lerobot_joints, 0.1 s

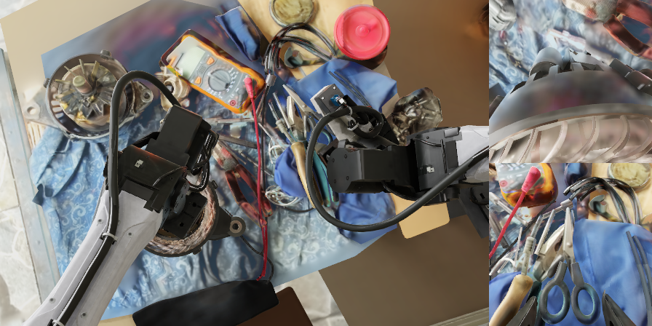R joints 65 88 39 -15 31 44, 209 -149 51, 62 14 -77, 24 -97 1, 60. L joints -52 111 86 -67 0 8, 221 120 81, -1 2 -100, -86 -51 0, 11. Camera 85 69 1036, 15 -8 -99, -47 -88 0
{"right_j1.pos": 64.9, "right_j2.pos": 87.7, "right_j3.pos": 39.3, "right_j4.pos": -15.4, "right_j5.pos": 30.6, "right_j6.pos": 44.2, "right_grip.pos": 65, "left_j1.pos": -52.3, "left_j2.pos": 111.3, "left_j3.pos": 86.3, "left_j4.pos": -66.7, "left_j5.pos": 0.3, "left_j6.pos": 7.9, "left_grip.pos": 12}

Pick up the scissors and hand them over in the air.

{"right_j1.pos": 65.0, "right_j2.pos": 87.3, "right_j3.pos": 39.7, "right_j4.pos": -16.0, "right_j5.pos": 30.5, "right_j6.pos": 44.0, "right_grip.pos": 54, "left_j1.pos": -52.3, "left_j2.pos": 111.3, "left_j3.pos": 86.3, "left_j4.pos": -66.7, "left_j5.pos": 0.3, "left_j6.pos": 7.9, "left_grip.pos": 7}
